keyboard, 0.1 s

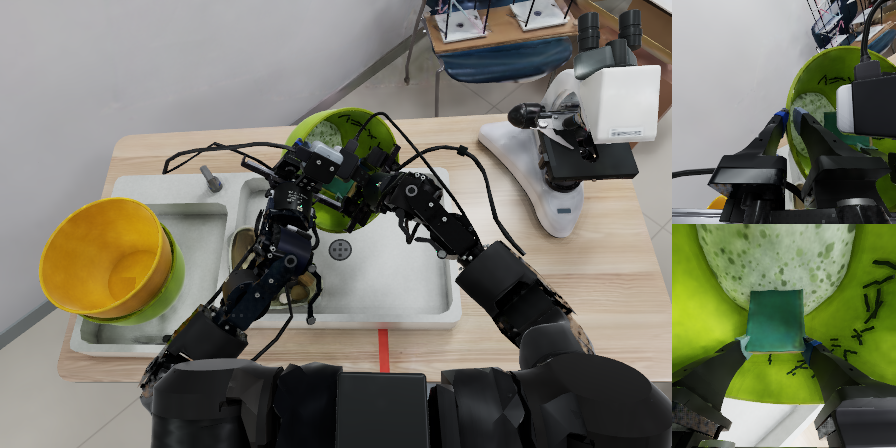R -41 689 412, -50 66 56, 53 -27 80, 55. L -106 557 406, 7 17 98, 77 62 -16, 5. Camera 864, -8 90 43, 100 9 0

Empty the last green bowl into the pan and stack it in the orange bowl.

R> r11 w5 x42 L> x5
